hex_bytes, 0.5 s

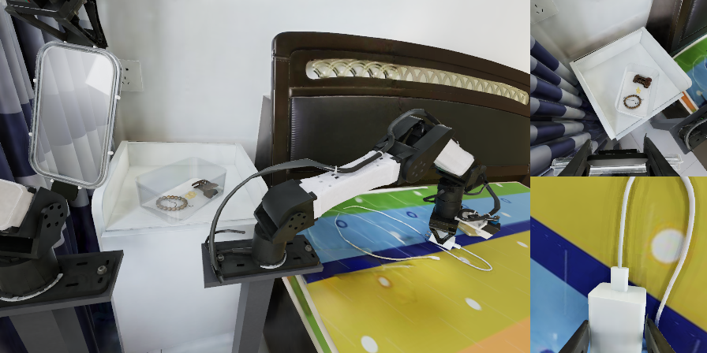R 602 413 579, 33 94 2, -61 23 -76, 46. L -268 16 412, 18 71 68, 97 -2 -24, 45. Camera 440, 6 45 89, 99 -14 0

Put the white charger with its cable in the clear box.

7858814967EA7B2714B26802809802800800800B45
